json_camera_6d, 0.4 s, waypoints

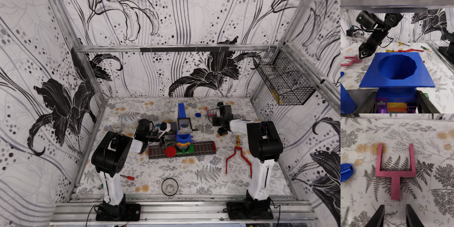R 309 37 1073, -2 -8 100, 100 -2 1, 31. L 30 128 866, 99 5 12, 4 77 -64, 54. Camera 897, -1 -64 -77
{"right": {"position": [0.309, 0.037, 1.073], "rotation": [-0.020, -0.997, -0.081, 1.000, -0.021, 0.014], "gripper": 0.031}, "left": {"position": [0.030, 0.128, 0.866], "rotation": [0.119, -0.636, -0.763, 0.039, 0.771, -0.636], "gripper": 0.054}}

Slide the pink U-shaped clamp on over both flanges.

{"right": {"position": [0.310, 0.034, 1.073], "rotation": [-0.020, -0.995, -0.097, 1.000, -0.022, 0.016], "gripper": 0.032}, "left": {"position": [0.028, 0.137, 0.873], "rotation": [0.136, -0.674, -0.726, 0.046, 0.737, -0.675], "gripper": 0.014}}
